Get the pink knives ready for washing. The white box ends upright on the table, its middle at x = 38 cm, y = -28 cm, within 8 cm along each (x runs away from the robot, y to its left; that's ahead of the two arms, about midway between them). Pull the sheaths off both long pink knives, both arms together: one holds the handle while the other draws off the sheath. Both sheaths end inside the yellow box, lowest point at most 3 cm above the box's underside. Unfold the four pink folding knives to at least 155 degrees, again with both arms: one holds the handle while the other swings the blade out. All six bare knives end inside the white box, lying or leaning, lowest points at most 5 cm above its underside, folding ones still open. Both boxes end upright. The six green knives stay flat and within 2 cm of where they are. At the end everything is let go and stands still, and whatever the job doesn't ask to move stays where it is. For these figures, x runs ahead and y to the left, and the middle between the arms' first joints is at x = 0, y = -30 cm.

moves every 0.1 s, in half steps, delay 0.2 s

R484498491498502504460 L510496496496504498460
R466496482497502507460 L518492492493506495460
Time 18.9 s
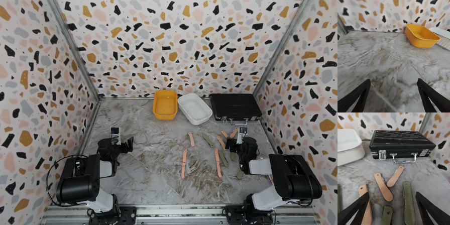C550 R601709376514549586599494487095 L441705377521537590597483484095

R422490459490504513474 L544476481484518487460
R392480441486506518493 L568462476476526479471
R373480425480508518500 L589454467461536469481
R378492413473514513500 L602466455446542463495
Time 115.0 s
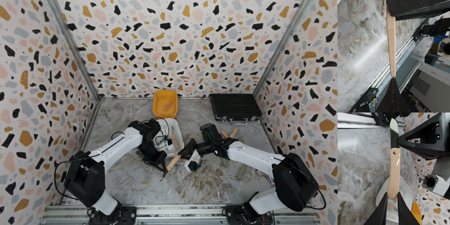C550 R516690342417556502450425543021 L498685319554574460564433461001

R503504503 L496504498
R503502503 L496502500
R503502503 L496502498
R503502503 L498502499
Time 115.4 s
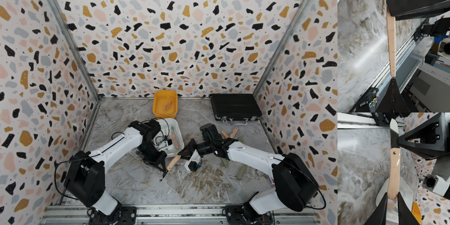C550 R516691342417556502450424543021 L497685319553575460564434461001

R504502502
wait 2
L498502499499498502522
L498502499500498500522
L500500500499498497515
R500498504 L515488506503500488500
R498496504 L515488506503500488500
R498496504 L515488506503500488500
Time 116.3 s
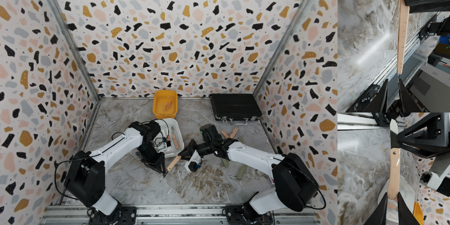C550 R516691342418557502450426544021 L495687319548578460569438462022

R498496504 L505474513503500488500
R498496504 L496460520503500488500
R496498509495508496490 L485452526504500491500
R495500513487514495490 L479450524503500493500
R493502523470530488490 L441460528515490500500
R487502531457544484490 L406468535530482506500
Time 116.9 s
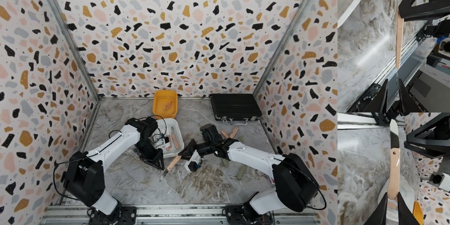C550 R517691342418557503450426546021 L493683322551577463567437462022

R481504542444560479490 L372478543545468512500
R480514544436570476490 L360486540556462516500
R484524543433578473490 L388498530545468516500
R486526544433584473490 L421506530535476514500
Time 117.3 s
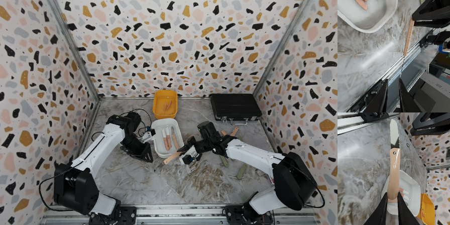C550 R515690346423564508457440567021 L478678328554582482575444465022

R490526546437590474490 L461506527522490509500
R490526546441594476490 L482506523516498504500
R492526546445596476490 L495500517513502501500
R492526546449600477490 L498498514511502500500
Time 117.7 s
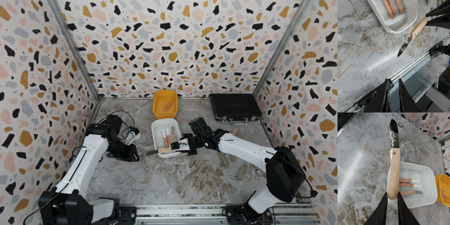C550 R513692351437576515484468593021 L466679330549587500583453469022

R494526547454602479490 L498496514511502500500
R496526546461604480490 L499496513511502500500
R496526546466606482490 L498496510508500501500
R496524548470608483490 L499498508506500500500
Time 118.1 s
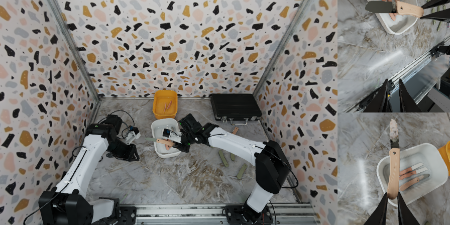C550 R510693357454586522526490596021 L466679331549587502583454468022

R496524548476610486490 L498498504
R498524547481610488490
R502526544487608490490
R502526542490604492490
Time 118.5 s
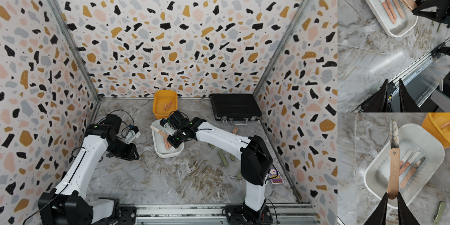C550 R507694363472592527569499572021 L466679332549587505583455466022

R505524535494586493490
R507520525497568492490
R512518513499544493490
R508514507501524492490
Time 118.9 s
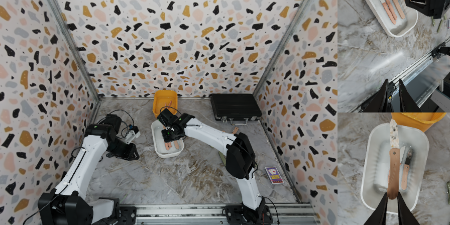C550 R504696369488594532594501533021 L465679333549587505583455466022

R505514504501512492490
R500514506503506493490
R497514507502504494490
R496514509502502494490
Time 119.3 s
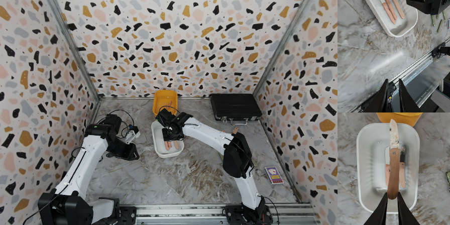C550 R506696370493595532598500520021 L465679332549587505583455466022

R497512507502500494490
R498508504
hold
hold
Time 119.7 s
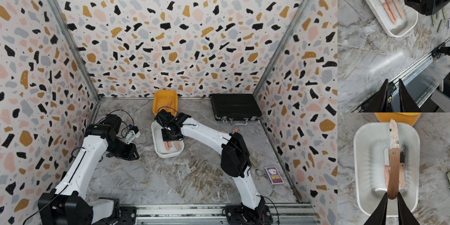C550 R505698370495595532598498519021 L465679332549587505583455466022

hold
hold
hold
hold
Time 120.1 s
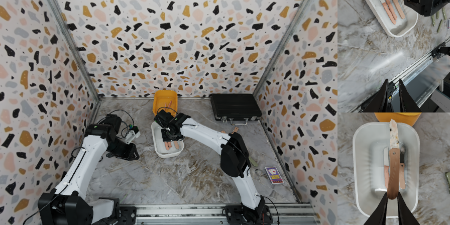C550 R505698370496594533598497519021 L465679332549587505583455466022

R499506487497500501490
R496514472495498502490
R497538464493498501490
R497558460490498503490
R494562472493500506490
R491558485498500510490
R488546497502500512490
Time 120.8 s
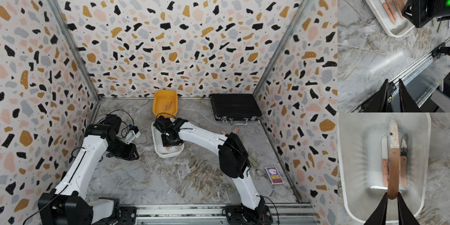C550 R506706366500596529598494521021 L465679332549587505583455466022

R487538499503500510490
R487520501503500510490
R488512497501500509490
R494512493498500506514
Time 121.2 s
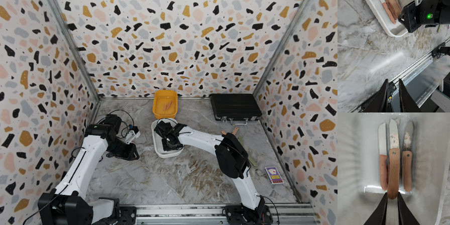C550 R506713365498596529598496520021 L465679332549587505583455466022

R497510490497500503512
R499510491497500503511
R500510489
R500510489
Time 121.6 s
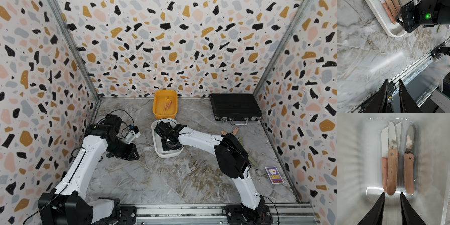C550 R505713366496595530598497520032 L465679332549587505583455466022

R499504493
R497496497
R498494499
R500494500
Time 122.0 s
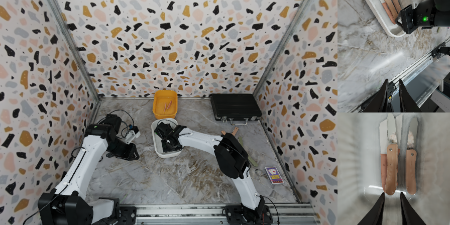C550 R505715364496596529598498520032 L465679332549587505583455466022

R500494500
R502494501
R502494501
R502494501
R500494500
R500494500
R499494502
R499494502
R500494500
R500494500
R500496500
R500498500
hold
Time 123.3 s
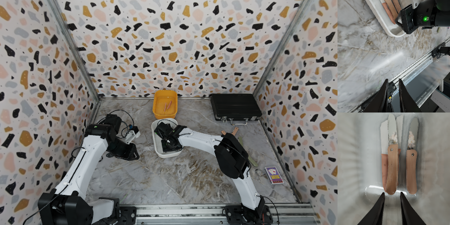C550 R505715364495596529598499520032 L465679332549587505583455466022

R502486501 L511504500495504496500
R502470501 L522506498488508493500
R513426501503498499500 L551512497471516482500
R522386505504496502500 L577518497456524469500
R561370510510490502517 L594514497447528461500
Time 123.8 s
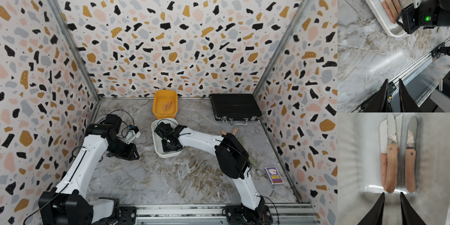C550 R506714364496596528598498520032 L466680332550587502582454467022

R599378510515482500517 L600508493444526458500
R643422511517478496509 L584498491454518464500
R660462511518476492500 L567490489465512470500
R654490515519474495500 L541482489478506480500
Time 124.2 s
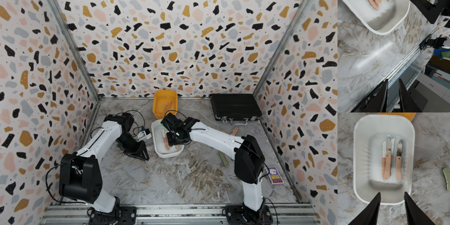C550 R515693364491594534597500525048 L478685333560575472571434473022

R640494522520474498500 L526480493486504486500
R634496527521474502500 L517484494491502490500
R631496529521476502500 L513488495492502493500
R631508528514476502500 L513492495493502495500
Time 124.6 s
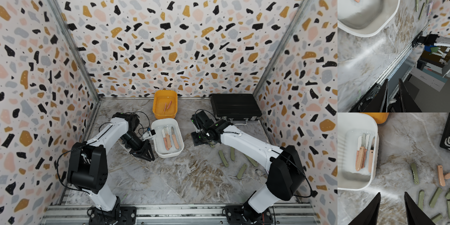C550 R541691363492592539595496530048 L483685332564568464564427478022

R630516525510478502500 L510492496493502495500
R629526522506480502500 L510494496495502496500
R627534517502480501500 L505496498
R622546519499480502500 L503498499
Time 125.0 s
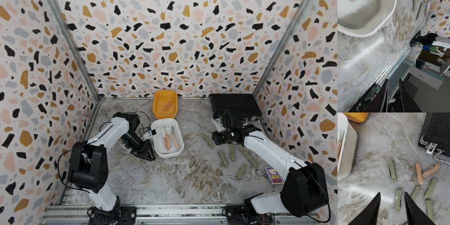C550 R570692366491589544595494532048 L484684332565566462563425479022

R618556524497480503500
R590586533491482505500
R565612537485482505500
R528600537487482505500
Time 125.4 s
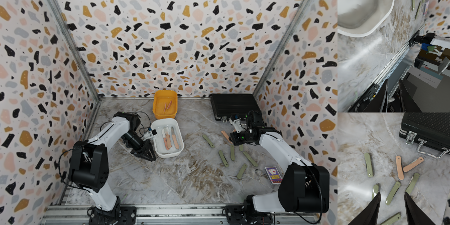C550 R592696367491590543595495531048 L485683332566564461562424479022

R507576535493484506500
R498536532502488505500
R498512527507492505500
R497504523505494504500
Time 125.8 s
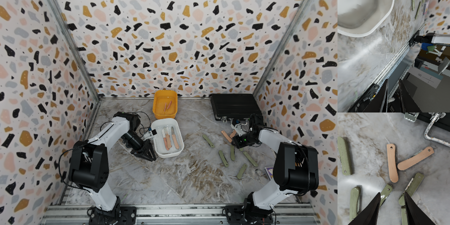C550 R600712370487594532593500536048 L485683332566564461562424479022

R499506519503496503500
R500506517
R500506517
R499506513
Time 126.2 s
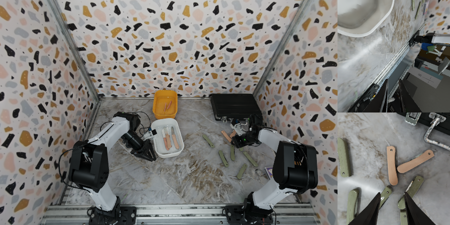C550 R600713371487593534593499537048 L485683332566564461562424479022

R499504508
R498502504
hold
hold
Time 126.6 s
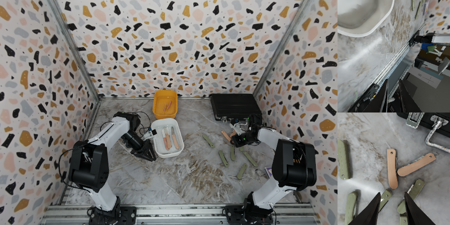C550 R600713373485593534592500539048 L485683332566564461562424479022

hold
hold
R499516508500500500488
R494530519500498500488
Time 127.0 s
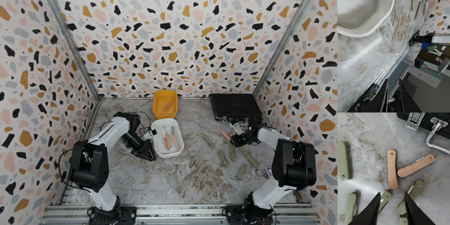C550 R600713373485593535592501539048 L485683332566564461562424479022

R494540519500498500493
R496540516
R494522510
R494510504
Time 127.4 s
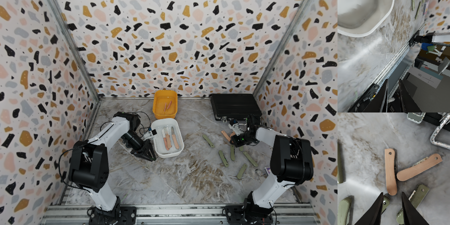C550 R600718375485593533592501539037 L485683332566564461562424479022

R495508491
R495510481
R496512479
R496512479
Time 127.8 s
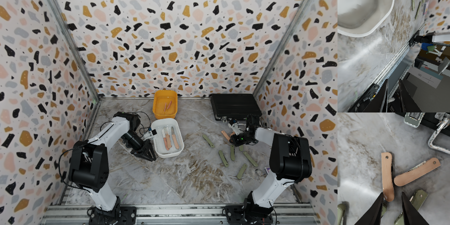C550 R600719377485592536592500539037 L485683332566564461562424479022

R496506483
R496506483
R496506483
R497502486
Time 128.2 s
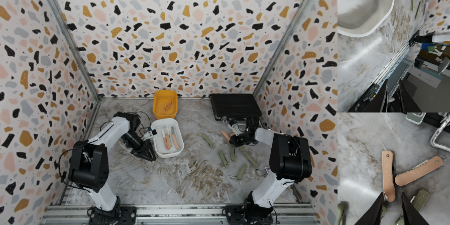C550 R600720376485592535592500540037 L485683332566564461562424479022

R499496493
R498496495
R500496496
R499498497
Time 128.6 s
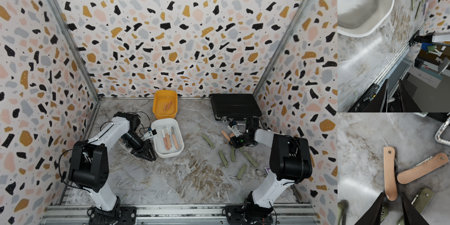C550 R600721375484593534592501540037 L485683332566564461562424479022

hold
hold
hold
hold
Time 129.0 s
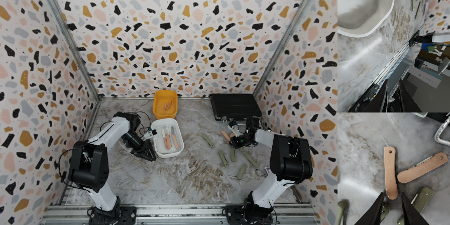C550 R600721374484593535592500540037 L485683332566564461562424479022

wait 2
R500500500500502500463
R500498500500502500463
R500500500500502500481
R502500501500500500480
R501500503500500500480
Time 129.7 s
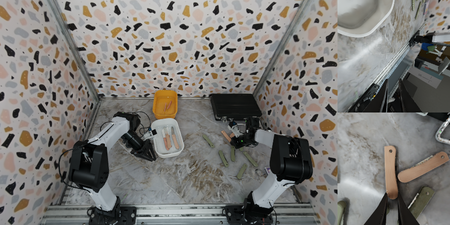C550 R600721374484593534592501540020 L485683332566564461562424479022

R501482503504500500490
R501462503509500499490
R481420494518488499490
R461388489523476496490
R415390470522450498490
R378408455517426496490
R357440444512410496490
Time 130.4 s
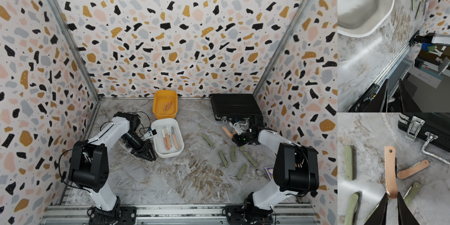C550 R597708374484589543590495544020 L485683332566564461562424479022

R353460438510402496490
R356466439515402495490
R358466440521400496490
R361466443527400498490
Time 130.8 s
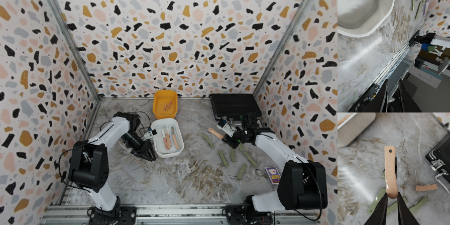C550 R576697366468586540563488577020 L485683332566564461562424479022

R362468446529400499490
R363476449532402502490
R360476452533402503490
R358482455534402507490
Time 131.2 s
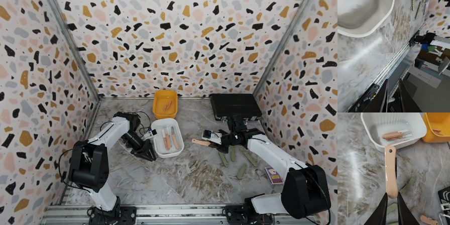C550 R555693356452583528517478596021 L485683332566564461562424479022

R354488460534402512490
R354496460534404516490
R351498459537404521490
R352494459539408527490
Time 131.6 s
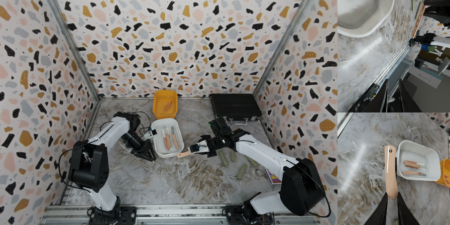C550 R534693347440579511470465589021 L485683332566564461562424479022

R352492459539410531490
R382490471534430529490 L515506489498500499500
R408490482526446526490 L528512479
R446488495516468519490 L540518471497502497500
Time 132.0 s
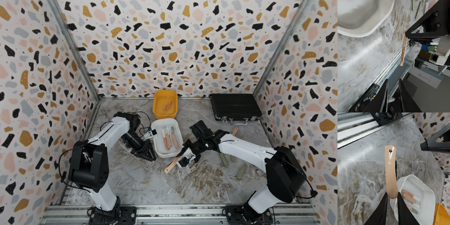C550 R512694339432573493439450561021 L485683332566565461562424479022

R466490503509482515490 L543516468499498493500
R479492504504488510490 L531502482501496492500
R481496503501492507490 L520492493504494491500
R483498504502494505490 L510486502503494493500
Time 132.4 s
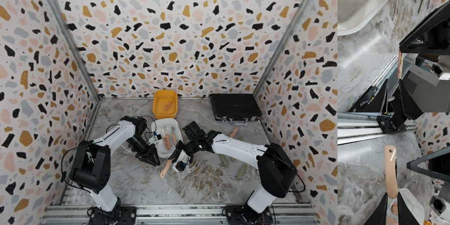C550 R505693337429569487434441547021 L490688327563564457562425479022

R485498505500494504490 L507488499501494492500
R487500505 L503488497500496494500
R490500503 L504488495500496494500
R496500500 L502488494
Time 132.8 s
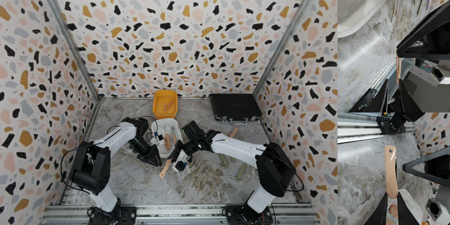C550 R504693338428568487435439545020 L491688327564564458562424479022

L502494496
hold
hold
hold
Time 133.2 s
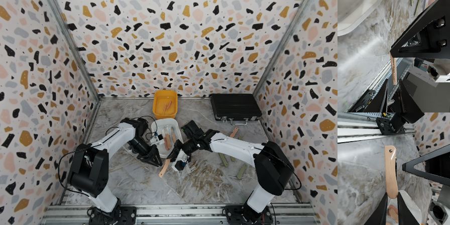C550 R503693338427567485435438544020 L492686326567563460560423479022

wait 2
L503506497
L506508491497498501500
L509512489
L512510487
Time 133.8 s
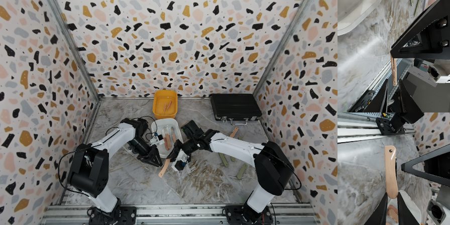C550 R503693338427567485435438544020 L492686326567563460560423479022

L511504494
L506500500
L503498503
L502498501
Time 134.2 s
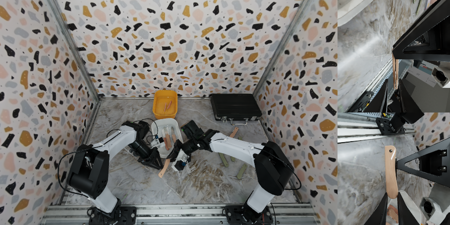C550 R503693338427567485435438544020 L493689324567562459561423482022

hold
hold
hold
hold
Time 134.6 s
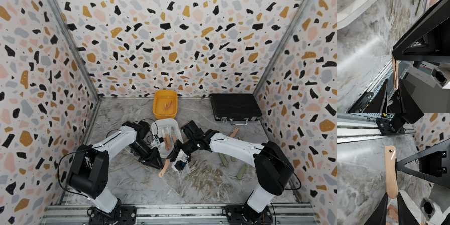C550 R503693338427567485435438544020 L493689325567562460561423482022

hold
hold
hold
L502498501499498502485
L503498499499498502485
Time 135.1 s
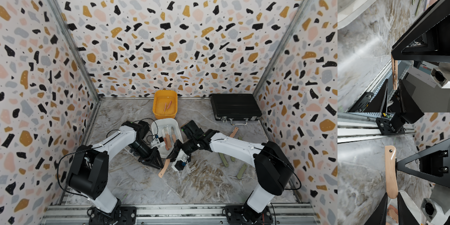C550 R503693338427567485435438544020 L493689325567562460561423481022

L503500497500500500494
L505504498
L503506499
L502504501
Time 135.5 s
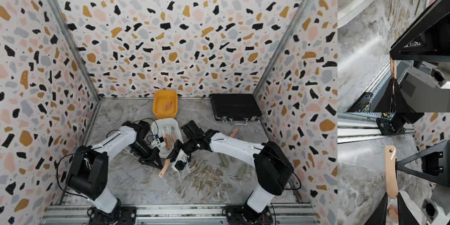C550 R503693338427567485435439544020 L494688324567562460561423481004

L501502503500498500496
hold
hold
hold
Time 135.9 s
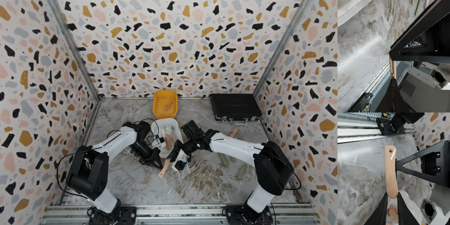C550 R503693338427567485434439544020 L494689324567562460560423481001

hold
R501498503497506503490 L498498506502496501500
R502498505492510503490 L495494511504494500500
R506498511483520506490 L488484523512486498500
R508498518475532509490 L484474534517478496500
R511498522460546514490 L480462550525468493500
R516496524451556515490 L478454560530460491500
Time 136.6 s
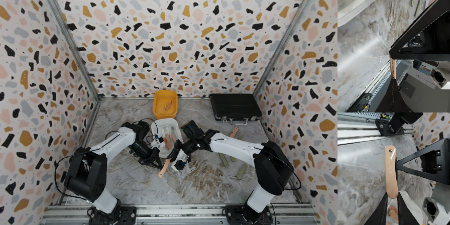C550 R503693338426566485436439548020 L493688324569563463561423483001

R515492521444564516490 L477448568533454488500
R514492519439570516490 L475446572535452488500
R510490517438572516490 L477446573536450486500
R508486518436574513490 L477446577538450487500
